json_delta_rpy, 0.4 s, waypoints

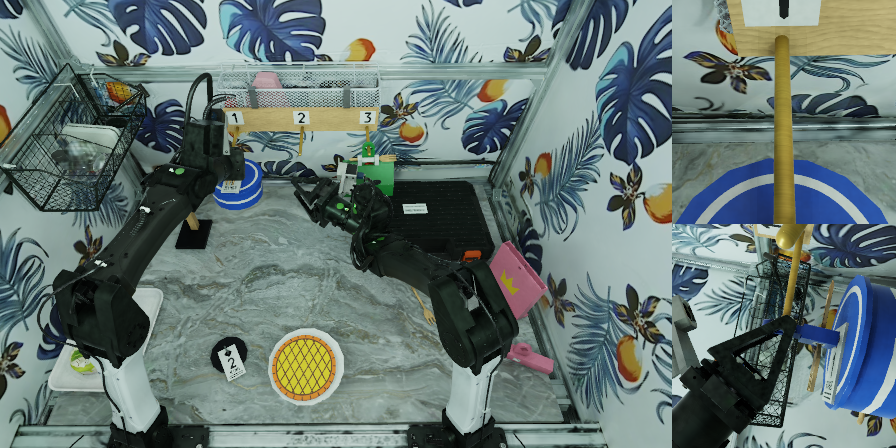R 458 21 294, 57 82 8, 18 -3 -98, 48. L 545 187 306, 86 0 -51, 0 -100 -1, 30. Camera -127 -58 898, 63 0 -78, -1 -100 0

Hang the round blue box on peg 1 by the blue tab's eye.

{"right": {"position": {"x": -0.1, "y": 0.0, "z": 0.0}}, "left": {"position": {"x": 9.2, "y": -1.4, "z": -9.9}, "rotation": {"roll": -0.2, "pitch": 0.0, "yaw": 0.0}, "grip": 0.25}}
